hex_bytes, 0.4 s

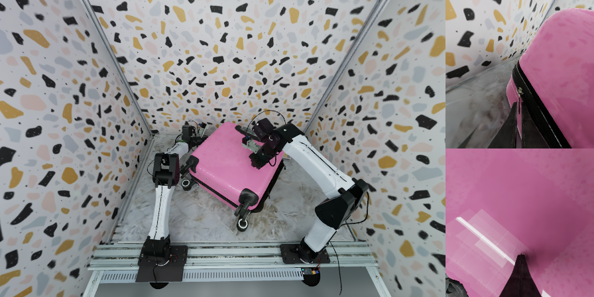R 151 568 383, -24 96 14, 76 9 64, 0. L -48 705 667, 91 23 33, 41 -46 -79, 5. Camera 802, 1 77 64, 100 -1 0

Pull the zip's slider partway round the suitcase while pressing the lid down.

7FC8087FF7FE7F57FFFE983B8277DD7C0818843CD7
